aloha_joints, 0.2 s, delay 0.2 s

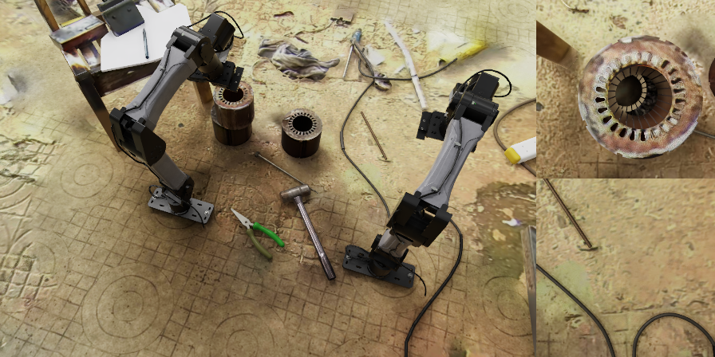R joints -13 77 99 -85 -6 -12, 275 -351 306, 45 2 -89, 1 -100 -2, 92. L joints -16 78 98 -84 -8 -15, 280 257 301, 45 2 -89, 2 -100 -1, 92. Camera -460 -131 1135, 49 16 -86, 32 -95 0
[-0.278, 1.366, 1.714, -1.465, -0.132, -0.264, 1.00, -0.230, 1.340, 1.720, -1.482, -0.111, -0.208, 1.00]

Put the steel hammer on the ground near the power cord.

[-0.278, 1.366, 1.714, -1.465, -0.132, -0.264, 1.00, -0.078, 1.259, 1.603, -1.475, -0.037, -0.127, 0.91]
